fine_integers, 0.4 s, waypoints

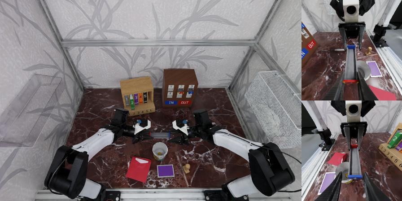R 252 -42 158, -2 94 -33, 100 1 -5, 49. L 258 55 163, -1 -93 -36, -100 1 1, 28. Camera -119 59 889, 64 0 -77, -1 -100 0
25243,-4178,15821,-14613,-14213,-9842,4922,25791,5532,16301,14743,-14751,9992,2785

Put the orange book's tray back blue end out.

25681,-3340,15858,-14535,-14165,-10114,5046,25789,5527,16310,14740,-14744,9997,0
